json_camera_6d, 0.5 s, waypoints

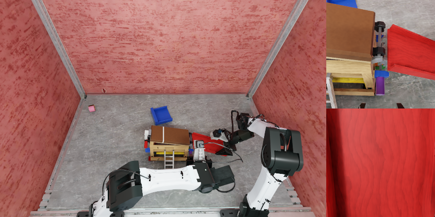R 280 198 916, -66 48 57, 1 -76 65, 84. L 140 212 769, -2 -27 96, 100 -1 2, 26. Camera 885, 1 -64 -77
{"right": {"position": [0.280, 0.198, 0.916], "rotation": [-0.747, -0.435, -0.502, 0.009, -0.762, 0.647], "gripper": 0.084}, "left": {"position": [0.140, 0.212, 0.769], "rotation": [-0.009, -0.962, -0.273, 1.000, -0.015, 0.018], "gripper": 0.026}}

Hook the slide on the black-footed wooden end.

{"right": {"position": [0.279, 0.202, 0.921], "rotation": [-0.747, -0.438, -0.501, 0.009, -0.760, 0.650], "gripper": 0.043}, "left": {"position": [0.140, 0.212, 0.769], "rotation": [-0.010, -0.962, -0.272, 1.000, -0.016, 0.018], "gripper": 0.027}}
